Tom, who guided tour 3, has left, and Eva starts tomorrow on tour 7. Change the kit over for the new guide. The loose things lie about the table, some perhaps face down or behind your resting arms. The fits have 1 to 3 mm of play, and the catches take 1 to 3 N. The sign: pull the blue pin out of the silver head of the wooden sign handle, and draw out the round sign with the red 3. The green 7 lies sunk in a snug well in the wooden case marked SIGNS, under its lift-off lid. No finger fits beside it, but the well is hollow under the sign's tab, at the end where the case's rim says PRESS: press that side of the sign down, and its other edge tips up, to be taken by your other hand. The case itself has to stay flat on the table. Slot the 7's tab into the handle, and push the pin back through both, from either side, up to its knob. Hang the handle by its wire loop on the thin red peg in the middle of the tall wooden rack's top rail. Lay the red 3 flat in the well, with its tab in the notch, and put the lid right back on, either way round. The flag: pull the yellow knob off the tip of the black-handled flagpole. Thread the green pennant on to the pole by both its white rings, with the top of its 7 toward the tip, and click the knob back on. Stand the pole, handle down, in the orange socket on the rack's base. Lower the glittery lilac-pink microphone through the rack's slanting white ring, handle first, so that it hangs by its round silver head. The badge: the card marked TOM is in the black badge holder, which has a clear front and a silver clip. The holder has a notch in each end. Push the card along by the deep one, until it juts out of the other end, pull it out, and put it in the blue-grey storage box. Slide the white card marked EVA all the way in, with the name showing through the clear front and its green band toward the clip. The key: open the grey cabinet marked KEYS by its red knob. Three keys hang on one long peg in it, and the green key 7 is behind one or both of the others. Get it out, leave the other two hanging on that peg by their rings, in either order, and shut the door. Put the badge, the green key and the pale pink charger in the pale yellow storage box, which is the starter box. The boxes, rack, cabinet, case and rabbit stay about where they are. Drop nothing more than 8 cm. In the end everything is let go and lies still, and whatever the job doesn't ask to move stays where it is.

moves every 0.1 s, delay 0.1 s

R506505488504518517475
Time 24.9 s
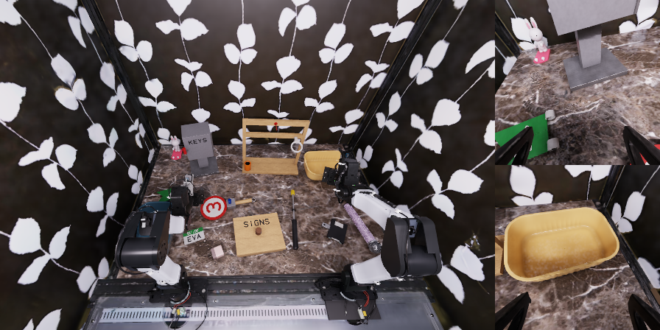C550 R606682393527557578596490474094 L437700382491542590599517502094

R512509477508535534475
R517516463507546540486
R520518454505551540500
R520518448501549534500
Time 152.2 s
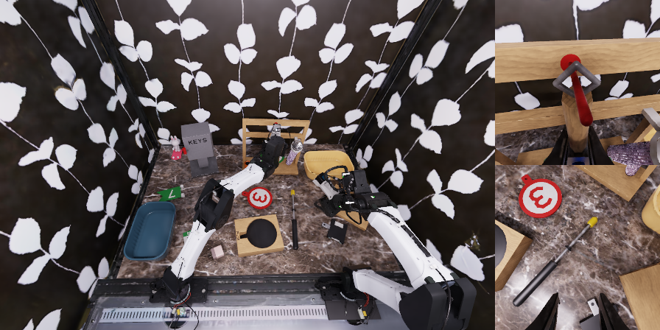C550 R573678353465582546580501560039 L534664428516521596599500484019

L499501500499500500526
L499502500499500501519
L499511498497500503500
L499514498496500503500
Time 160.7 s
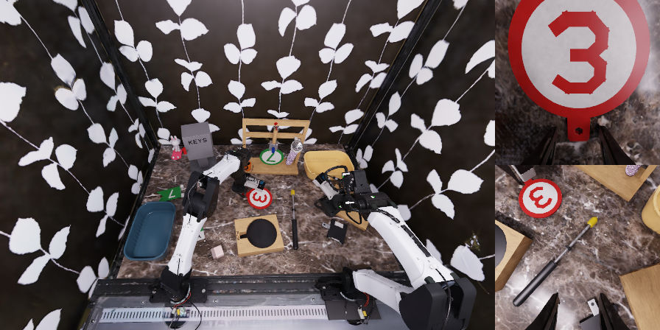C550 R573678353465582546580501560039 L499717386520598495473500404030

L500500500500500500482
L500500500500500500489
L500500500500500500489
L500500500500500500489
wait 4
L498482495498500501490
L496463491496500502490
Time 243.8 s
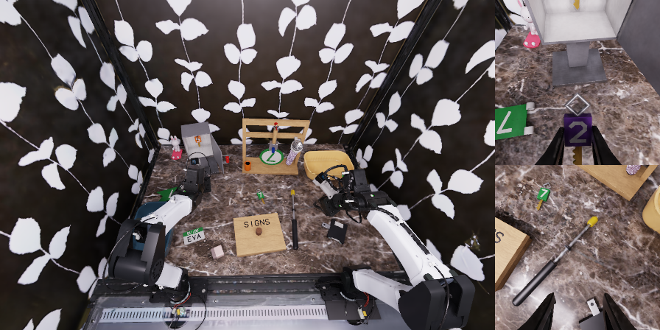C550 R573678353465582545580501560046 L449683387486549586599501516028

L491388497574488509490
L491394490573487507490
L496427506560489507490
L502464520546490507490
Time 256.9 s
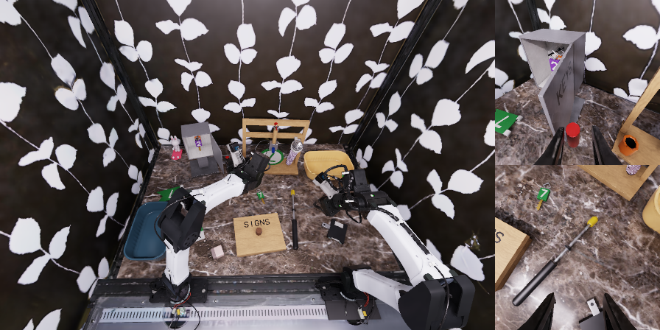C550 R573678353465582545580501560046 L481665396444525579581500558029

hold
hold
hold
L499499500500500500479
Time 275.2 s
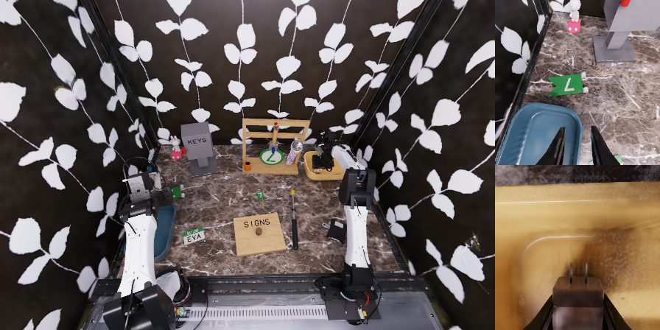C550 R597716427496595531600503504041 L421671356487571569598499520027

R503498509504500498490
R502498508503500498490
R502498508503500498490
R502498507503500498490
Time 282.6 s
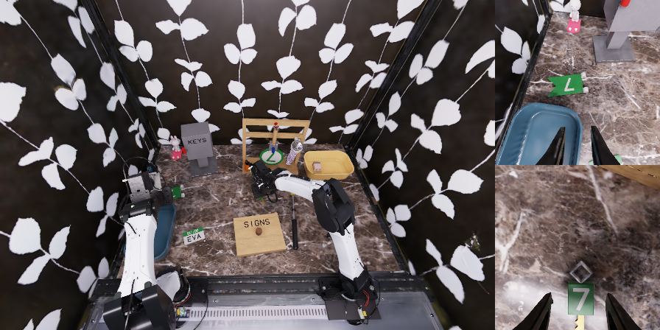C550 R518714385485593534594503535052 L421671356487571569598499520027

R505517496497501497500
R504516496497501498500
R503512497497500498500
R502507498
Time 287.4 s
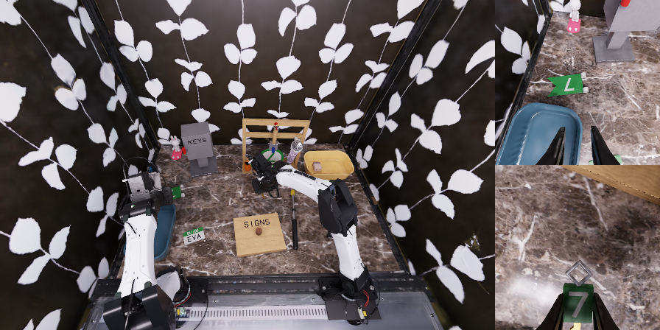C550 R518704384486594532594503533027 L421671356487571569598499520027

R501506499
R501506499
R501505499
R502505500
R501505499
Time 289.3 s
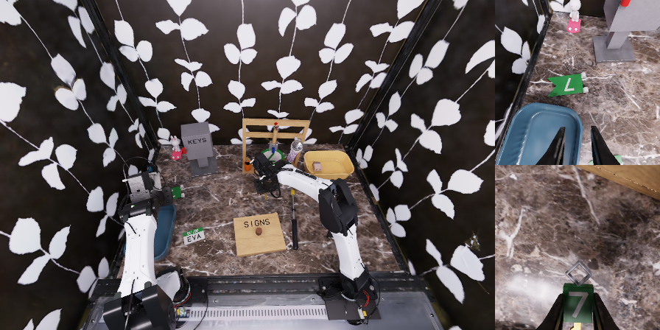C550 R526701383491595529595500531027 L421671356487571569598499520027

R560413476495503498490
R556416475494501498490
R555426480496500499490
R555433487497500500490
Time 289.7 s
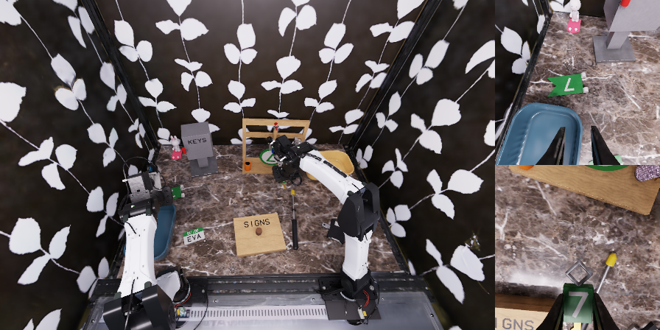C550 R544676382494596528597499525027 L421671356487571569598499520027

R557442497500500502490
R558447505502499503490
R561457515505499503490
R562466524507499503490
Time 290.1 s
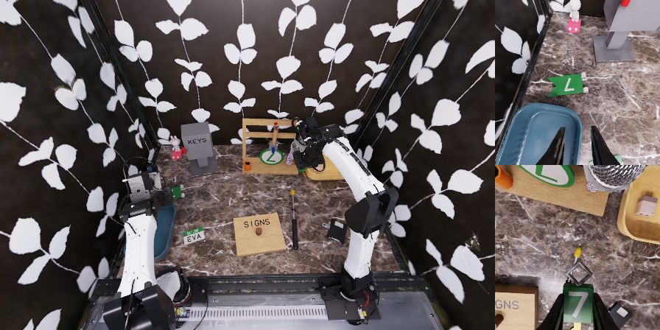C550 R564661388495595532598499519027 L421671356487571569598499520027

R561484532507499502490
R558499539506499501490
R551517537503500501490
R547525536501501502490
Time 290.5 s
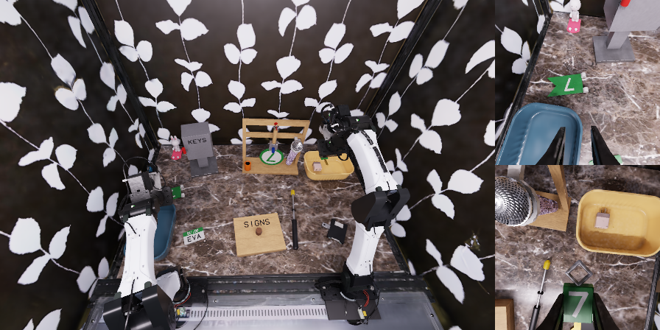C550 R587660400497593537599498513027 L421671356487571569598499520027

R541532541504501503490
R539535548508502502490
R536539556512502502490
R535543561514502501490
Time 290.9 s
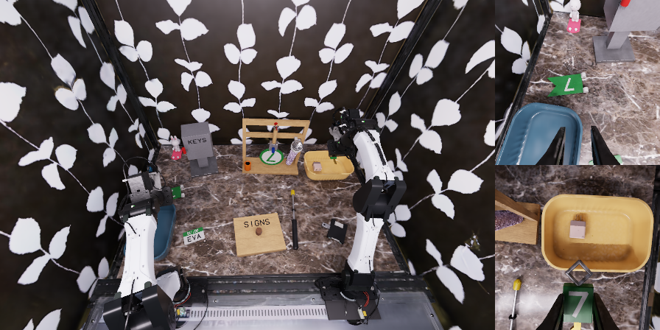C550 R602673412500593538600498507027 L421671356487571569598499520027

R534550558511501501490
R534555552508501501490
R525555539504501502490
R517549530503500502490
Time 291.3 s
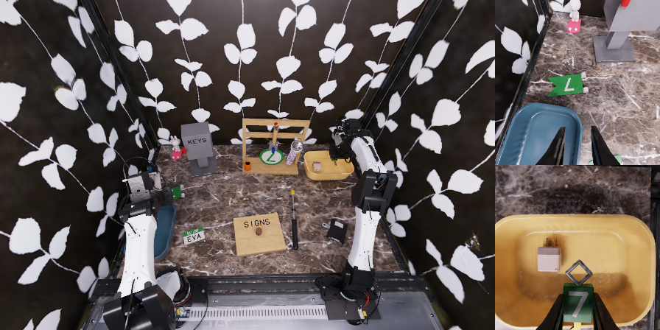C550 R613696426501592539600498502027 L421671356487571569598499520027

R506543520502499502490
R500540514501498503490
R497533507500498503490
R496530501498498503490
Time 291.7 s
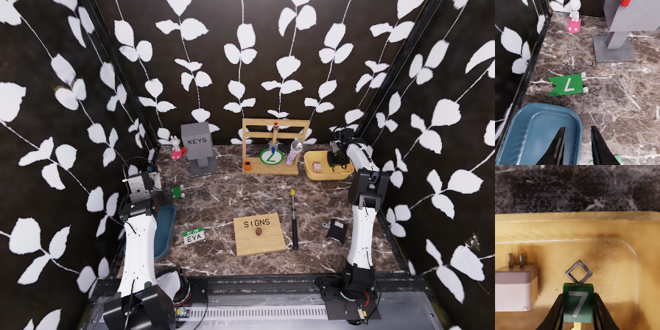C550 R615711429501593537600498501027 L421671356487571569598499520027

R496519498498498503490
R496508499499498503490
R496502500501498503490
R496500500501498503490
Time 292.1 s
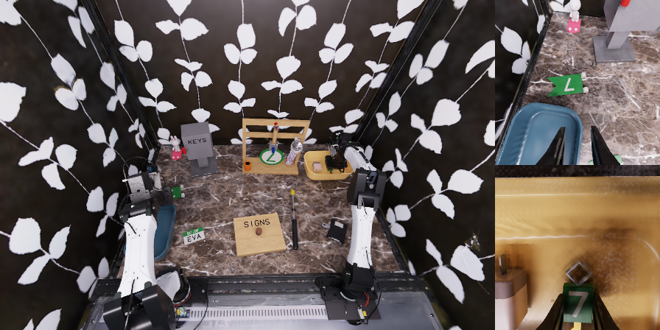C550 R615716428501594534600499502027 L421671356487571569598499520027

R496500500501498502490
R497497501501498502490
R497497502501498502490
R497497501501498502490
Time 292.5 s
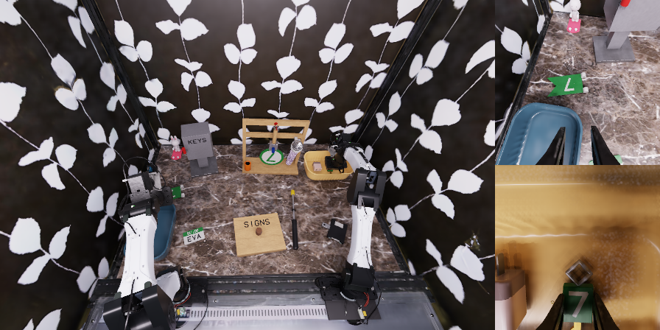C550 R615717428500594533600499502027 L421671356487571569598499520027

R497497501
R498497501
R499497501
R500497501
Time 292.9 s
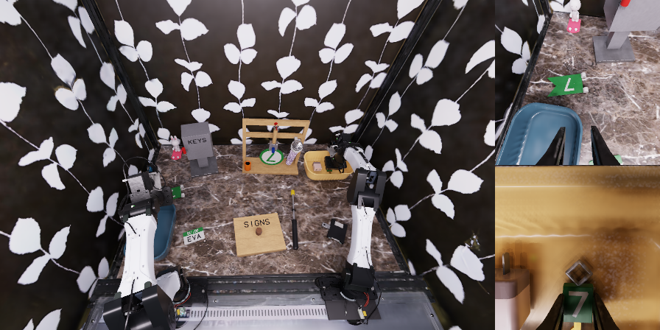C550 R614717428498594534600501504027 L421671356487571569598499520027

R501497501
R501497501
R501497501
R501497501
R501497501
R501498501
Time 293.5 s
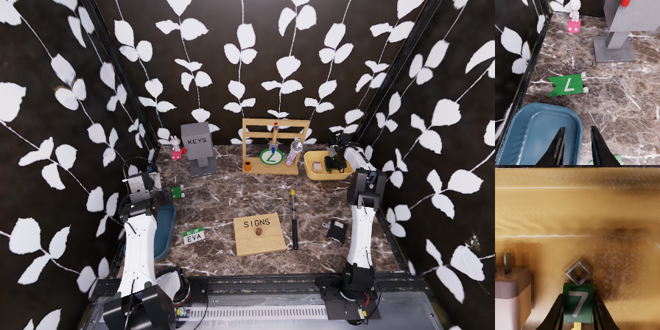C550 R614717428498594534600501504027 L421671356487571569598499520027

R501498500
hold
hold
hold
R500500500500500500514
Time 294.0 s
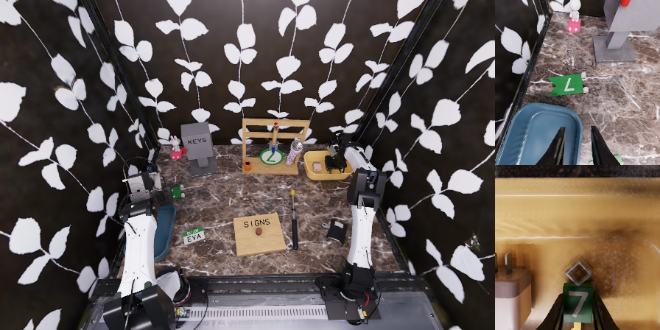C550 R614716428498594534600501504027 L421671356487571569598499520027

R500500500500500500512
R500500500500500500509
hold
hold
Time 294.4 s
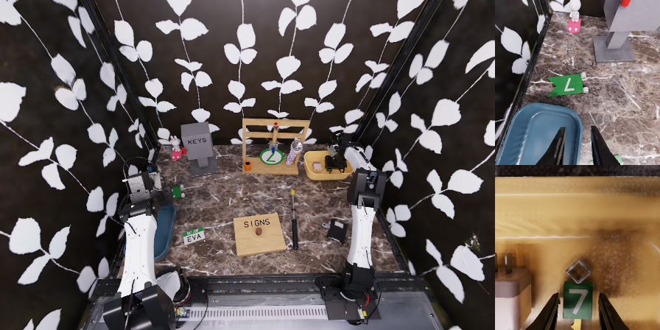C550 R614716428498594534600501504038 L421671356487571569598499520027

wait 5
R499484493497500501500
R499468486495500501500
R499453484495501501500
R499448482494501501500
R497446472497504501500
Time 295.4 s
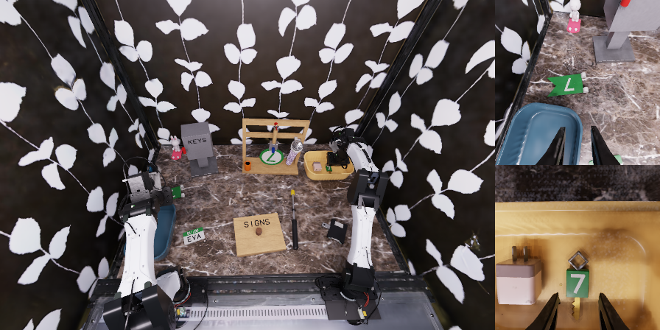C550 R615704427498594533600501503038 L421671356487571569598499520027

R496449462499507501500
R493467438493511503500
R493462434495515503500
R494466430496518502540
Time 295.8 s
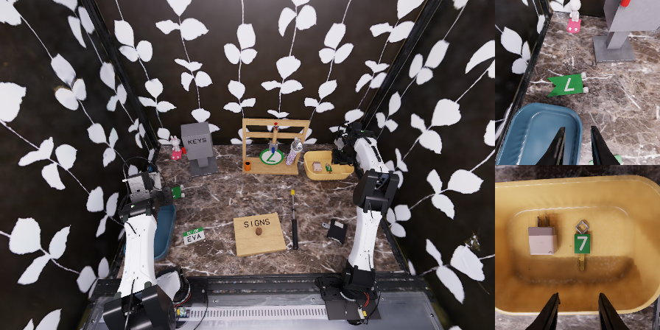C550 R612691411497596527600504497038 L421671356487571569598499520027

R494475427495520502540
R494492423494521502536
R494504423493521502515
R494516426494520501508
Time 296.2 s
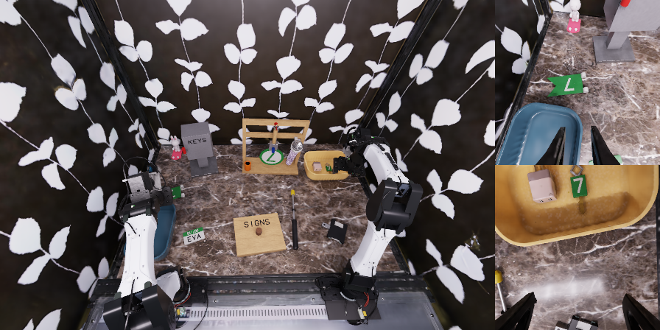C550 R610686386498598520598506480091 L421671356487571569598499520027

R495521432496519500500
R497530441499517499500
R498537448501516498500
R499544449500514497500
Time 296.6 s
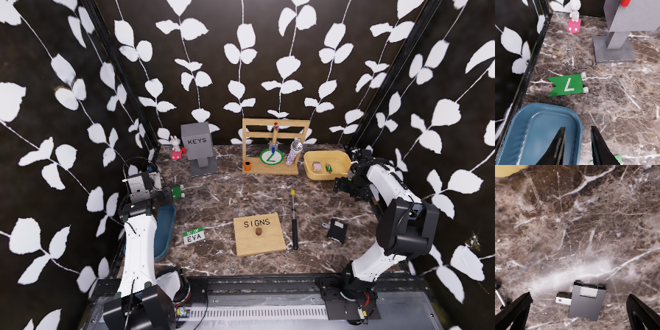C550 R607695362499599513593505465091 L421671356487571569598499520027

R498548448499512497500
R500533463498508497500
R501516479498504498500
R504503496501502497500
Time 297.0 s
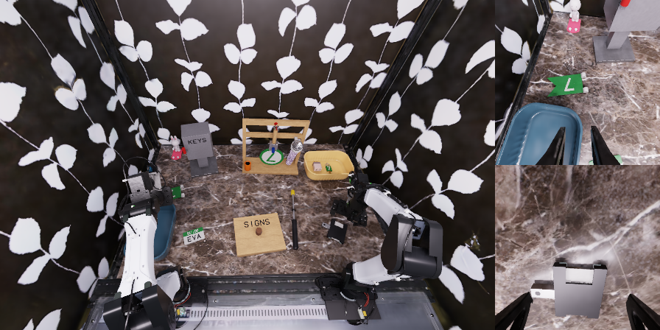C550 R606707347500600507591503458091 L421671356487571569598499520027

R504501498501502498500
R503501497500502498500
R503501496
R502501496
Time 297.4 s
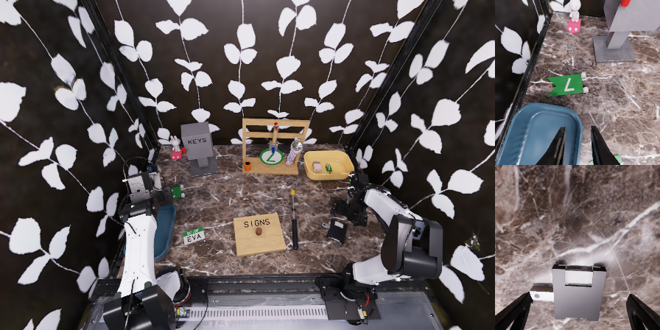C550 R606707348501600508590503457091 L421671356487571569598499520027

R502501496
R502501496
R501501496
R500501497
R500501498
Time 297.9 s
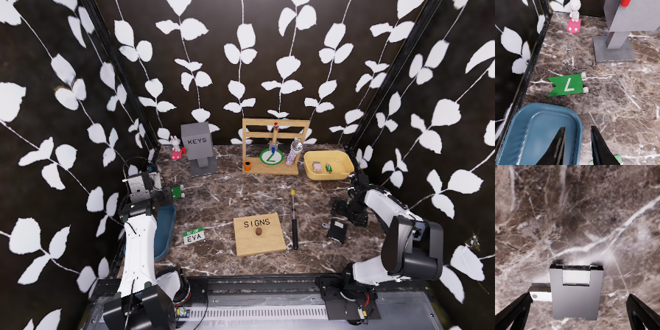C550 R607707347502600508590502456091 L421671356487571569598499520027

hold
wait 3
R496511498501501500500
R493523496
R495528497
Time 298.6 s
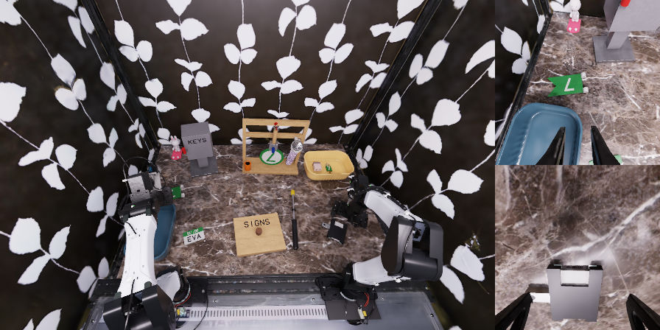C550 R607710345502600508589501455091 L421671356487571569598499520027

R497526504502501500500
R500519509
R500517507
R499511503500500500500
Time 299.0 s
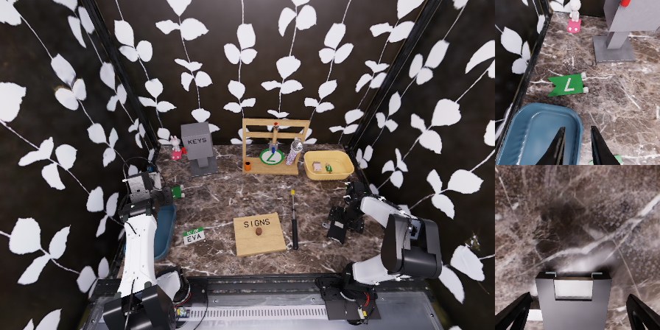C550 R606716345503600509589502454091 L421671356487571569598499520027

R498508501
R498505501
R498505500
R498505499
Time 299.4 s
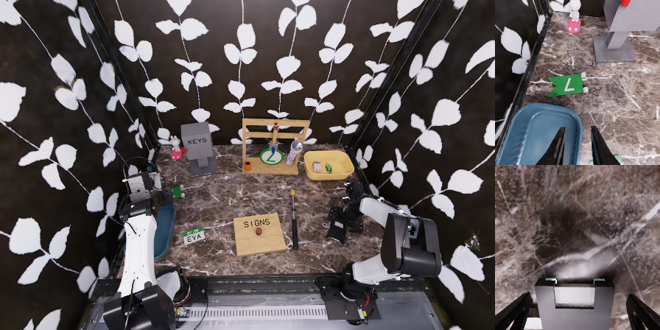C550 R606717345503599510589502454091 L421671356487571569598499520027

R499505499
R499505499
R499505499
R499503500
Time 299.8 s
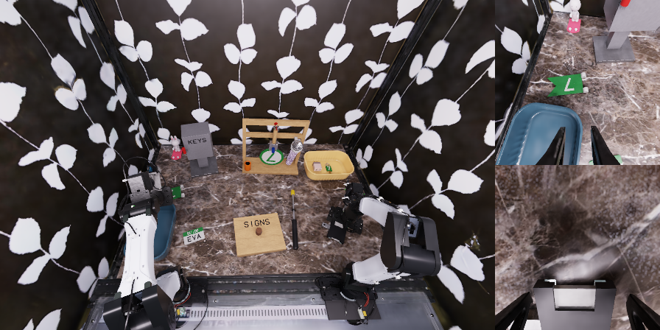C550 R606718345503600509589502454091 L421671356487571569598499520027

hold
hold
hold
R500500500499500500465
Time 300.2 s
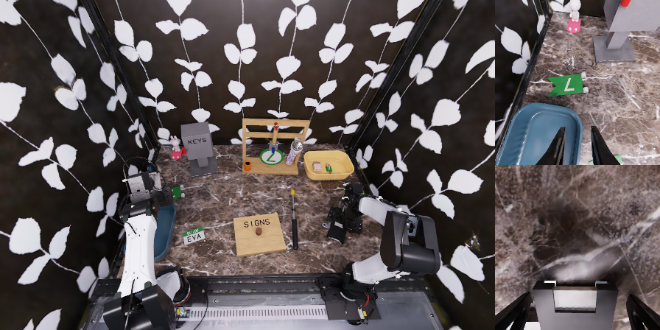C550 R606718345503600509589502454091 L421671356487571569598499520027

R500500500499500500465
R500500499499500500480
R501500498499500500488
R501500498499500500488
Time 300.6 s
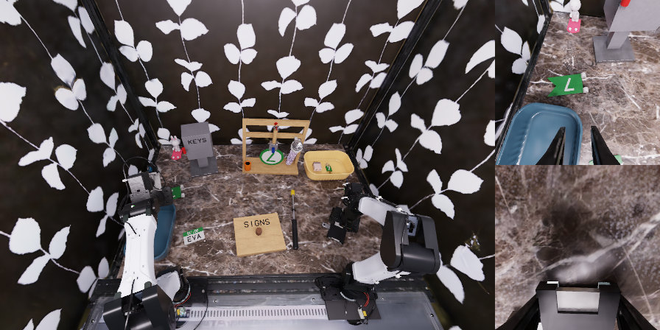C550 R605718345502600509589502454069 L421671356487571569598499520027

R501500498499500500488
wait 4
R500489497499500500490
R499478495498500500490
R498467492496500500490
R498458493498500501490
R498454496
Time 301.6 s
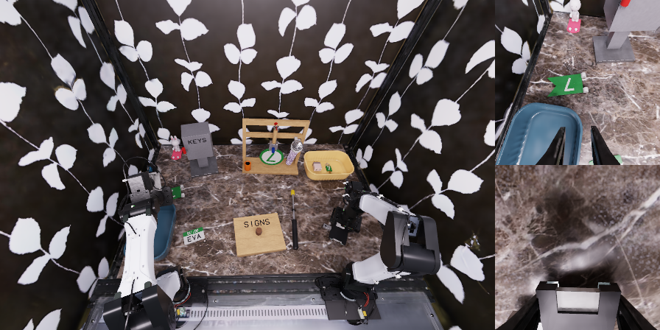C550 R606713343503600503589499454069 L421671356487571569598499520027

R498454496
R498467501504500500490
R499479506506500500490
R499488506506500500490
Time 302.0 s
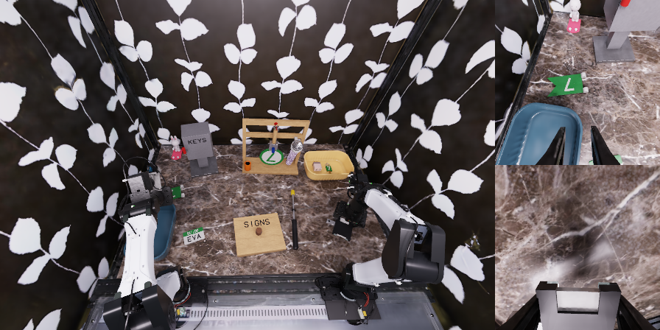C550 R606703343503600504589499454069 L421671356487571569598499520027

R499490506505500500490
R499490506505500500490
R499490506505500500490
R499490506506500501490
R499490507506500501490
R499491506505500501490
R498493506504500501490
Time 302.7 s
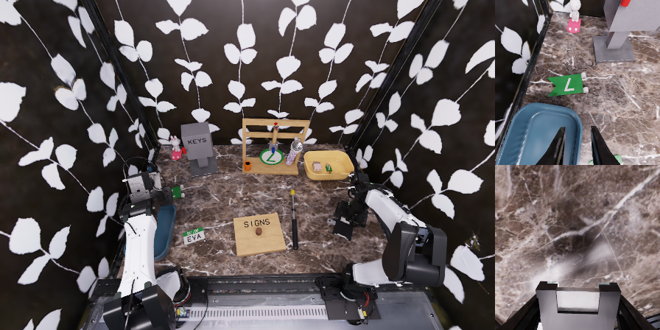C550 R606702344504600506589499454069 L421671356487571569598499520027

R498496504
R498498502
hold
hold
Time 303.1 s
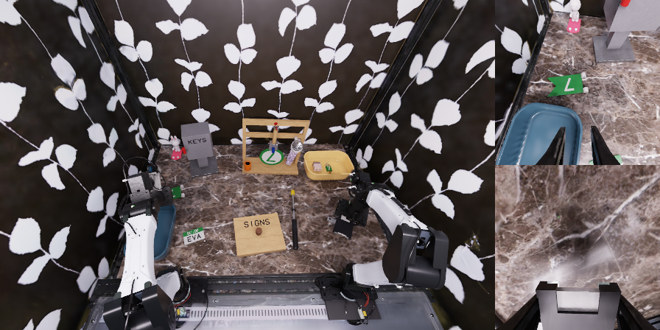C550 R606701345503600508589501454069 L421671356487571569598499520027

hold
hold
hold
R466489511506501518490 L520499498498503487540
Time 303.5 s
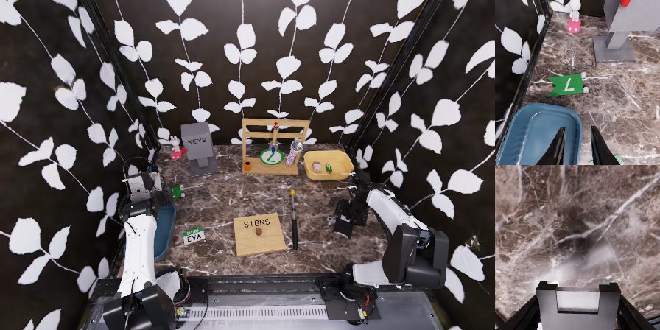C550 R606701345503600508589501454069 L421671356487571569598499520027

R431477523512503536490 L540499497496506474540
R410467531515507546490 L558495495494508461540
R404462534514510550490 L568492494493510453528
R411455547519512549490 L568490493491508449518
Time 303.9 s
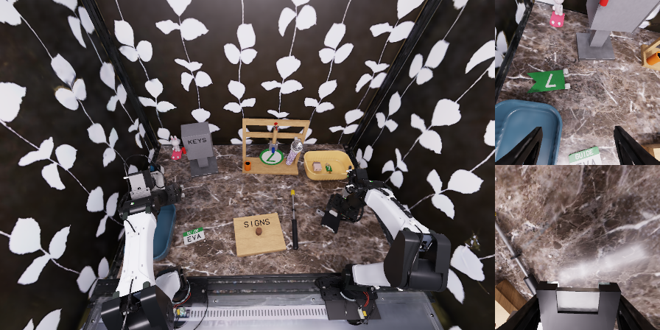C550 R585694351470594519581535453069 L433669356509572568596474514089

R418447562525513547490 L567488492490507448505
R421436569532511546490 L564486492490507450500
R422429568535508546490 L560484492490507453500
R424426556534506547490 L557486490487506454500
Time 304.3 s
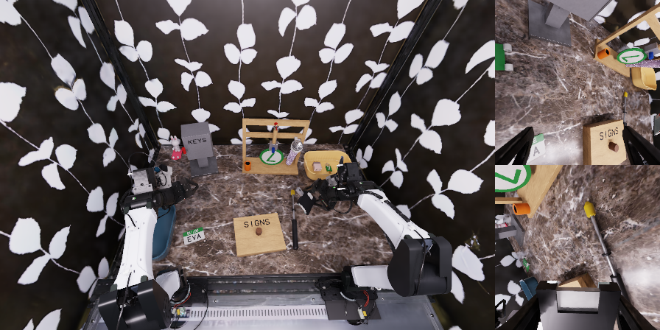C550 R561680366439567543553575459069 L450666355545564562575435512093

R426420548535504548490 L555491488484505454500
R429419536534502549490 L552486497490506456500
R430419528534501551490 L549476507497507458500
R424445520526498546490 L546461512506507460500
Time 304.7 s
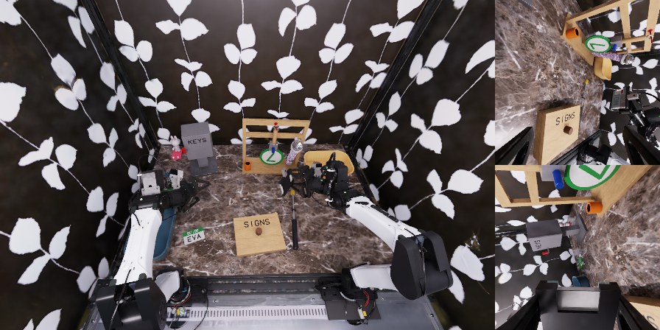C550 R540665376422529556519596478069 L466664354570547554544412518093

R419468514519495541490 L545451512512508461500
R438497509510496525490 L543457503510508464500
R462521505501499509490 L542464496508508467500
R489512504502502503490 L537480494504507475500
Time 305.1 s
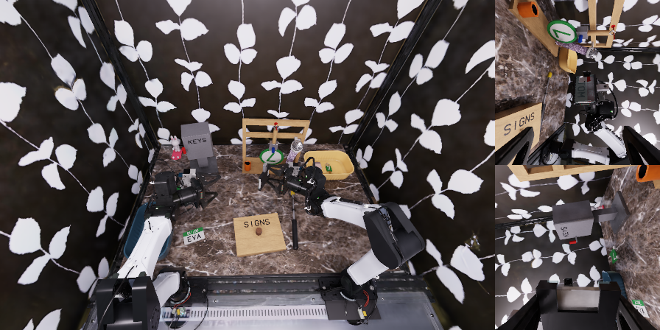C550 R518669377414510550500598480069 L480658357584517552513402512093

R503498506505504502490 L533494495501506482500
R503494505505504502490 L527503500499504489500
R503495505505503502490 L524510502497503494500
R503494504505503502490 L520510505498501498500
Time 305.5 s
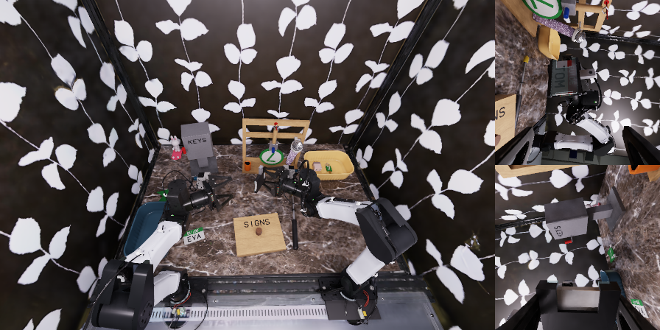C550 R518669378415511552500598479069 L491660355590506544500401514093

R502495503505502502490 L518510508498499500500
R502495503505502502490 L516509511
R501496502504501502490 L516506514500497500500
R501498501503501501490 L516502515501497500500
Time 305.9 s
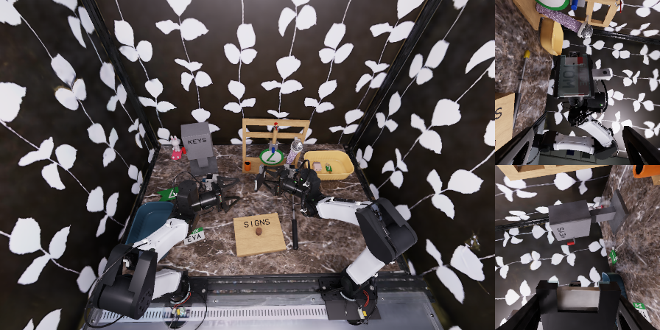C550 R518668378416508553498598483069 L497664356590509543501402518093

L518498514502498500500
L512495510502499499500
R500502500 L506496507
R500502500 L501496505
